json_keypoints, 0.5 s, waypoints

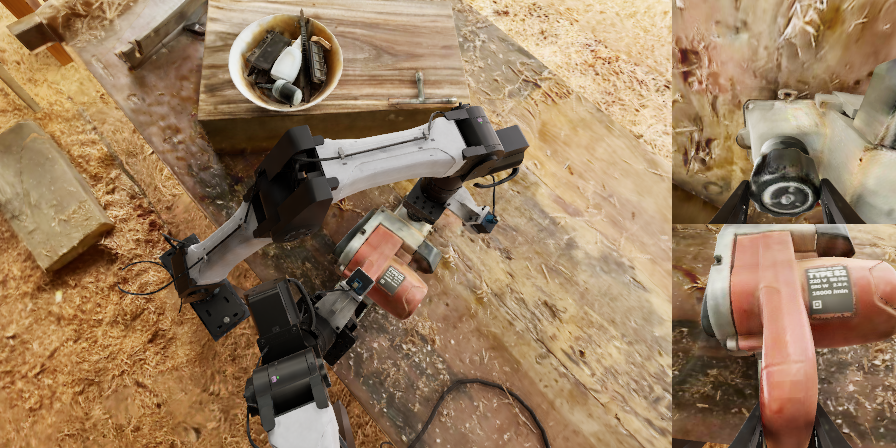R 179 22 121, 59 9 -80, 14 -99 -1, 33. L 426 72 90, -1 1 -100, -97 -26 0, 52. Camera 130 -3 748, 20 22 -95, 78 -63 2
{"right": {"points": [107.7, 10.8, 216.9, 175.3, 48.2, 121.3, 182.7, -4.5, 120.8]}, "left": {"points": [426.6, 70.7, 209.8, 391.1, 63.0, 89.9, 460.8, 81.6, 89.8]}}

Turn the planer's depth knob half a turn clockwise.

{"right": {"points": [107.6, 11.8, 214.2, 176.8, 44.0, 119.2, 182.7, 1.6, 118.8]}, "left": {"points": [431.1, 76.6, 202.8, 400.5, 93.9, 83.5, 459.0, 64.8, 82.2]}}
